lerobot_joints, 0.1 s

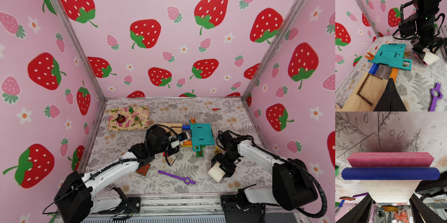R joints 16 79 42 -62 -18 63, 143 -211 56, -24 27 -93, -76 -66 0, 72. L joints -46 72 47 -1 15 27, 244 -9 225, 41 -81 -42, -90 -30 -30, 0. Camera -107 71 893, 63 -1 -78, -2 -100 0
{"right_j1.pos": 15.5, "right_j2.pos": 79.4, "right_j3.pos": 42.1, "right_j4.pos": -62.5, "right_j5.pos": -18.4, "right_j6.pos": 62.6, "right_grip.pos": 75, "left_j1.pos": -45.9, "left_j2.pos": 71.9, "left_j3.pos": 46.7, "left_j4.pos": -0.7, "left_j5.pos": 15.3, "left_j6.pos": 27.0, "left_grip.pos": 0}

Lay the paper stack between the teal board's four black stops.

{"right_j1.pos": 15.1, "right_j2.pos": 78.9, "right_j3.pos": 42.9, "right_j4.pos": -63.5, "right_j5.pos": -18.3, "right_j6.pos": 62.3, "right_grip.pos": 32, "left_j1.pos": -45.9, "left_j2.pos": 71.9, "left_j3.pos": 46.7, "left_j4.pos": -0.7, "left_j5.pos": 15.3, "left_j6.pos": 27.0, "left_grip.pos": 0}
